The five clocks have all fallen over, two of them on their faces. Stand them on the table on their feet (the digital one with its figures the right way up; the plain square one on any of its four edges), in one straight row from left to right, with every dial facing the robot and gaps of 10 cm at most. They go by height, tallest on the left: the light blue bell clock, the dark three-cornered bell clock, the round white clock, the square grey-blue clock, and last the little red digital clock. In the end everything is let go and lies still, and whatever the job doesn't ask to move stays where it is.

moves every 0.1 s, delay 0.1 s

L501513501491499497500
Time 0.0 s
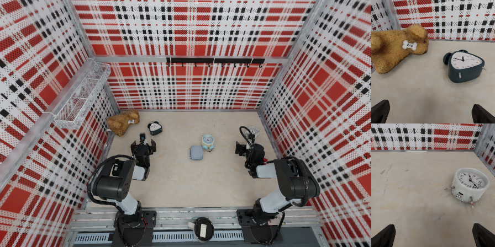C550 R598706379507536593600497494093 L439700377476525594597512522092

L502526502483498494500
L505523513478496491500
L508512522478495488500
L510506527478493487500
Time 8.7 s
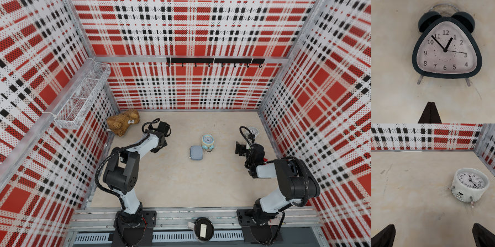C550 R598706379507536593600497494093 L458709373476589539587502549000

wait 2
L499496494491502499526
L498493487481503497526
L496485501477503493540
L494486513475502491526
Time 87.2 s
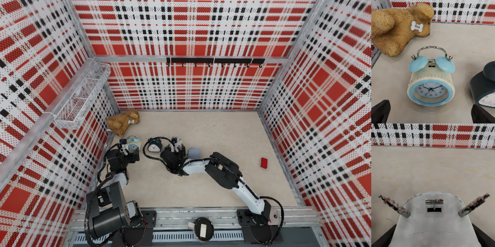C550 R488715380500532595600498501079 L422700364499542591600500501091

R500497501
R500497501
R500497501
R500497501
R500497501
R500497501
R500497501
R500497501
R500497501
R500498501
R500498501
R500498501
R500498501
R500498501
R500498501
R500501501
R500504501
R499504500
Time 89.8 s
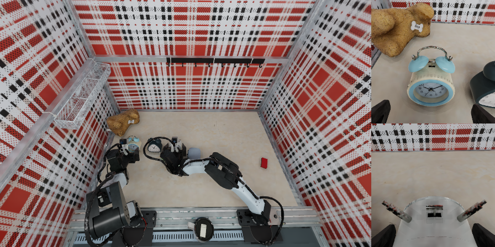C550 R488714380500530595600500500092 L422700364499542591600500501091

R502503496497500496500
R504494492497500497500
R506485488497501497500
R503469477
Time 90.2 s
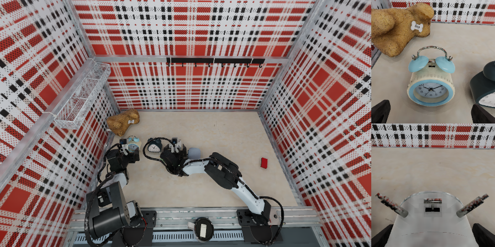C550 R489716379501532595600496500092 L422700364499542591600500501091

R501454466500501502500
R498447462502500504500
R498450463503500505500
R502465473502501503500
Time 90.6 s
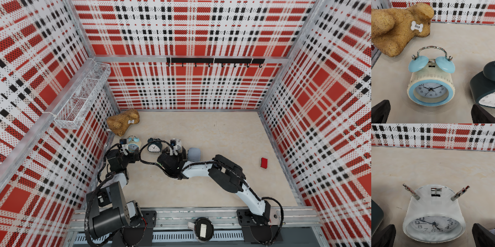C550 R486705368499532595600497502092 L422700364499542591600500501091

R507478482
R508485490
R509486494
R507484496
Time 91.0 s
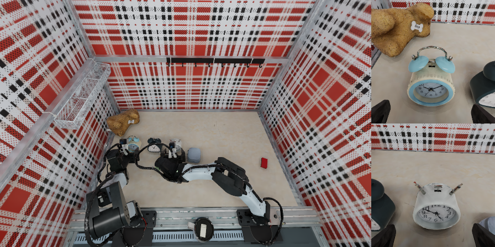C550 R487705365500532595600496501092 L422700364499542591600500501091

R505483496
R504482496501500503500
R504482496501500503500
R503483497501500503500
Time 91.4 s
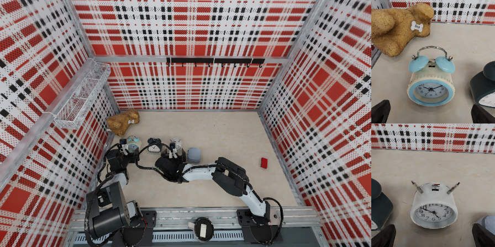C550 R488703365500532595600496501092 L422700364499542591600500501091

R501488498
R500497499
R501503499
R501505500
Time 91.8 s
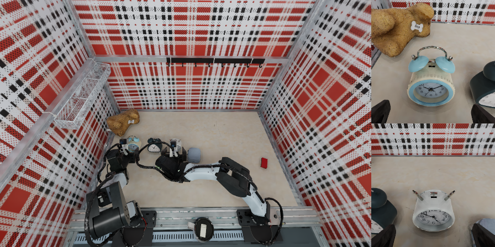C550 R488699364500531595600499501092 L422700364499542591600500501091

R500504500
R500503500
R499502500
R499502500
R499502500
R499502500
R499502500
R499502500
R499502500
R499502500
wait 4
R510505496498502501500
R521509491496504502500
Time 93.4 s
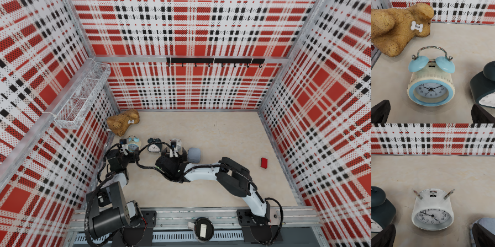C550 R489701364500532595600499500092 L422700364499542591600500501091

R539511482494507501500
R552506476493508502500
R556495473495509504500
R555490474496509505500
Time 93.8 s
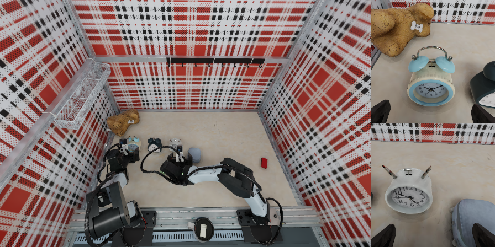C550 R502707357507539592600495495092 L422700364499542591600500501091

R546491479498508504500
R539495482498507502500
R528496488499506501500
R522495491500504501500
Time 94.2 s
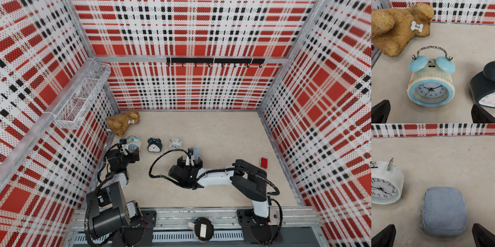C550 R514707351511542590599497489092 L422700364499542591600500501091

R514493495501503501500
R511492497
R507490499502502501500
R506490499
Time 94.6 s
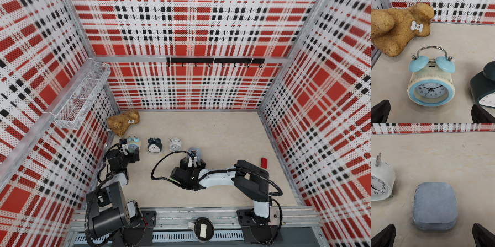C550 R516707350513543589599497487092 L422700364499542591600500501091

R506490500
R505490500
R505491500
R504494500
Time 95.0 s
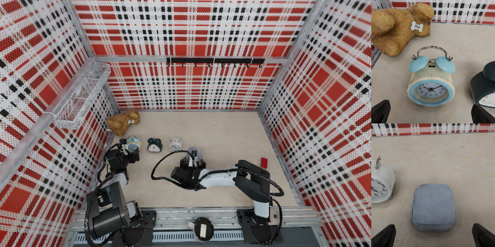C550 R516705350513542590599499486092 L422700364499542591600500501091

R503498500
hold
hold
hold
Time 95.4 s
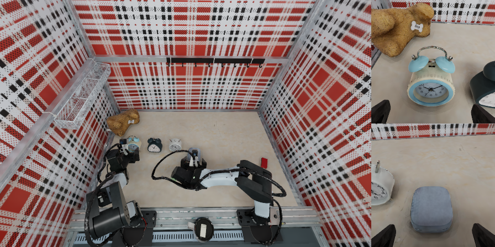C550 R517704350513541590599499486092 L422700364499542591600500501091

hold
R495502504500499501500
R491504507501498503500
R492510514501498503500
R494518519
R497526523
R497533523498498499500
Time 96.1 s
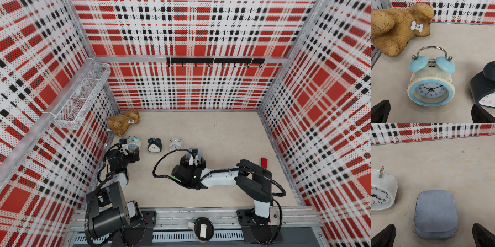C550 R517705354512539591599503486092 L422700364499542591600500501091

R498538522497497498500
R498538521497497498500
R498534518497497499500
R497530515497497499500
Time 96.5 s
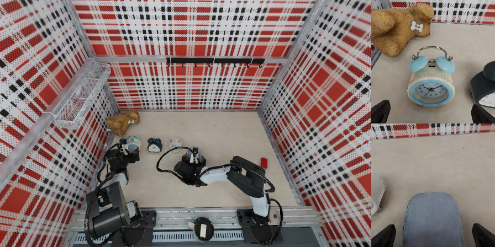C550 R519714360514540591599500485092 L422700364499542591600500501091

R496524510498497500500
R495520508498497500500
R496517505498497499500
R496515504497497499500
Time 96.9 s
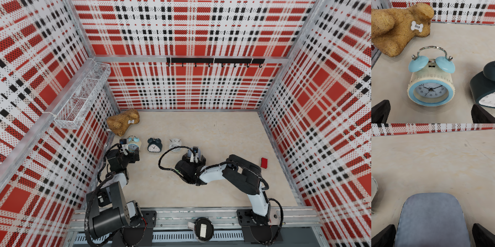C550 R519717362514539591599500485092 L422700364499542591600500501091

R497515503497497499500
R497515502497498499500
R498515502497498499500
R498515502497498499500
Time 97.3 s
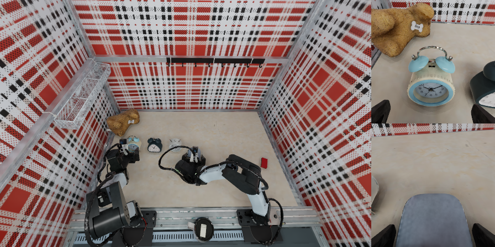C550 R518717363513539591599500486092 L422700364499542591600500501091

R498513502497498499460
R498508501498499500460
R498503501499499500460
R498503500499499500460
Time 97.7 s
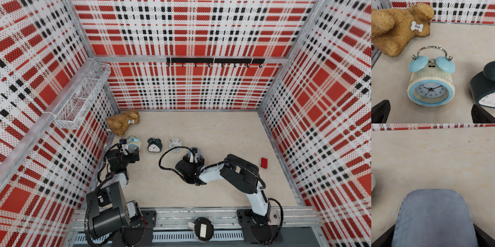C550 R518719363513541590599499487081 L422700364499542591600500501091

R498503500499499500460
R498503500
R499503500
R499503500
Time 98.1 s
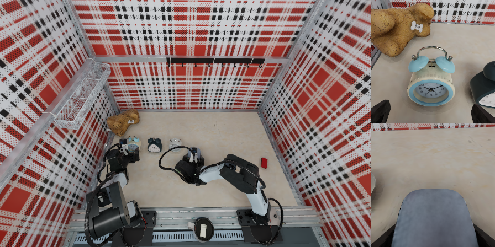C550 R518719363512541591599499487081 L422700364499542591600500501091

R499503500
R499503500
R500503500
R500503500
R500502499
R503501496496499497490
R507500492492499494490
R507489488485497494490
R506478484479495496490
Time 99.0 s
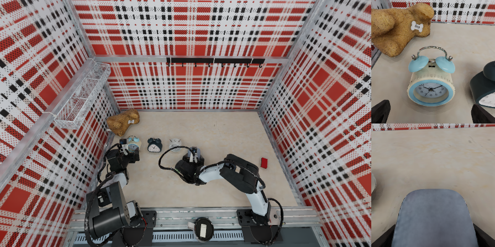C550 R518719363513543589599498487081 L422700364499542591600500501091

R508473480470494498490
R508470478466496500490
R508466479464499504490
R508463479464502506490
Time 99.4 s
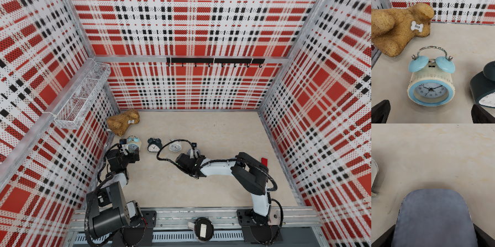C550 R518715359508570571600494495081 L422700364499542591600500501091

R509461476464505508490
R508461473464507509490
R507464470464508509490
R507471467464509508490
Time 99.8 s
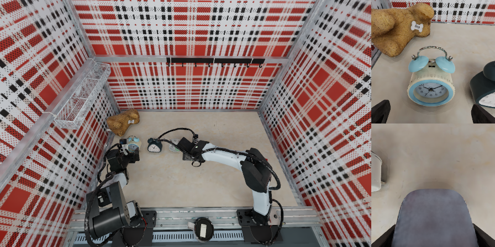C550 R517705356501591541599503490081 L422700364499542591600500501091

R507483465463510507490
R508492463462511506490
R507494464463513506490
R505492467464514507490
